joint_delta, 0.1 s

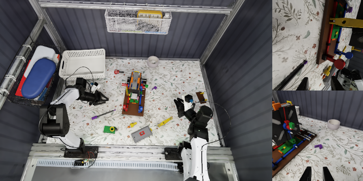R joints -18 37 22 -5 -45 -15, 270 -263 200, 84 48 -25, 49 -87 -1, 19. L joints 1 97 59 -46 50 -8, 309 181 94, 10 -77 -63, 8 -62 78, 34. Camera -100 -15 981, 48 -1 -88, 2 -100 2

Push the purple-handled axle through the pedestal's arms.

R500500500500500500499 L509471483472457365501
